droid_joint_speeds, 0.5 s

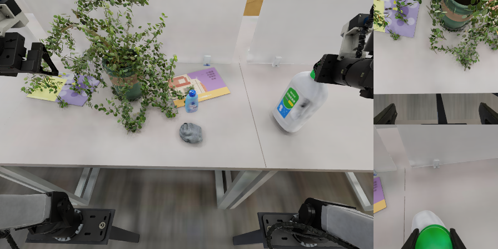R joints -10 66 56 -21 1 0, 368 -374 263, 84 -16 -52, -18 -98 2, 34. L joints 13 77 97 -85 7 11, 272 352 311, 44 -2 -90, 1 -100 2, 93. Camera -47 -2 566, 58 1 -82, 2 -100 0

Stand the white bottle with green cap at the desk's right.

[0.00, 0.00, -0.06, 0.06, 0.00, 0.00, 1.00, 0.00, 0.00, 0.00, 0.00, 0.00, 0.00, 0.00]
